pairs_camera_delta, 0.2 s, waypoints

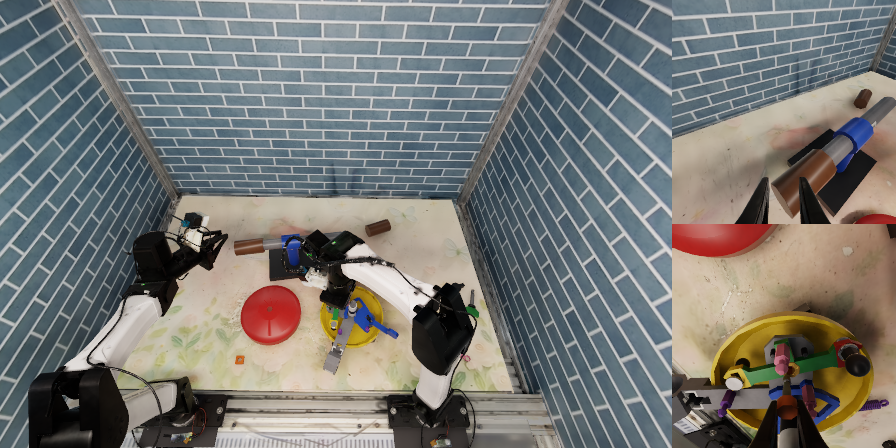R 9 209 815, 0 64 77, 41 -70 58, 13. L -315 33 821, 49 -47 74, 86 39 -32, 20. Camera 899, 2 -62 -78

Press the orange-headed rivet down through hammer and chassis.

R: position x=-1 y=-5 z=-1 rotation rx=+1.4 ry=-1.0 rz=+0.9 grip=-13 | L: position x=+0 y=+0 z=+0 grip=+1
